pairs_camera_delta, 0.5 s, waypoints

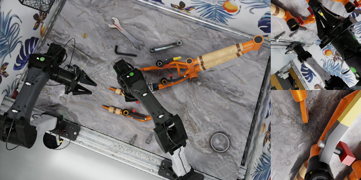R -16 18 1132, -1 25 97, 11 96 -25, 21. L -179 -9 992, 83 37 43, 53 -75 -38, 39. Camera 1181, 0 -25 -97

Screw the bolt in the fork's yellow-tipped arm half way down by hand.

R: position x=+0 y=-1 z=-3 rotation rx=+0.0 ry=+0.7 rz=+0.8 grip=+15 | L: position x=+0 y=+0 z=+0 grip=+1
